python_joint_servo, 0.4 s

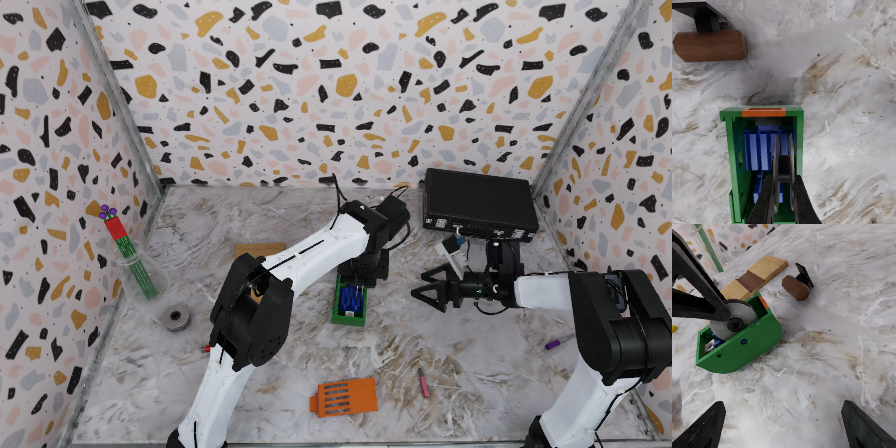R joints 5 103 45 8 -58 -18, 359 -143 86, 30 86 -41, 79 -47 -40, 84. L joints -43 126 113 -66 -8 -36, 355 1 104, 25 -3 -97, -11 -99 1, 14. Camera -136 88 848, 66 -4 -75, -2 -100 3
right.servo_j([0.084, 1.791, 0.794, 0.136, -1.007, -0.314])
right.gripper.move(0.084)
left.servo_j([-0.756, 2.202, 1.971, -1.151, -0.146, -0.624])
left.gripper.move(0.014)

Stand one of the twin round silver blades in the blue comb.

left.servo_j([-0.761, 2.193, 1.941, -1.137, -0.158, -0.626])
left.gripper.move(0.000)
